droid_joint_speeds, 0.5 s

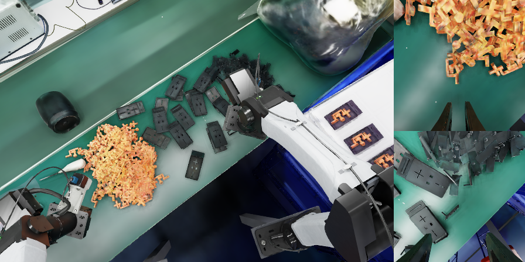R joints 10 96 67 -55 7 43, 318 -193 88, 14 -10 -99, -54 -84 1, 67. L joints 25 81 45 -49 13 56, 227 295 57, 18 -16 -97, -52 -85 5, 18. Camera 152 -2 779, 27 -8 -96, -31 -95 0

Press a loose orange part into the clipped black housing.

[0.00, 0.00, 0.00, 0.00, 0.00, 0.00, 0.26, 0.00, 0.01, 0.01, -0.02, 0.00, 0.00, 0.81]
